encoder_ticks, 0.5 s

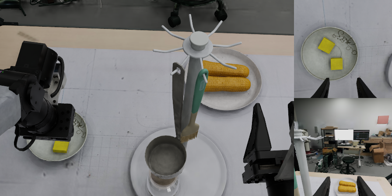R joints 31 12 27 -3 24 -5, 214 -183 348, 98 11 19, 11 -99 0, 46. L joints -8 87 59 -48 4 -6, 305 177 90, 23 -10 -97, -6 -99 9, 47. Camera -74 -21 818, 54 3 -84, 5 -100 0
2395,2188,2359,2015,2317,1991,46,1959,3033,2721,1498,2094,1985,47

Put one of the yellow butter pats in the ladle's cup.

2395,2188,2359,2015,2317,1991,46,1973,3078,2756,1447,2086,1992,48
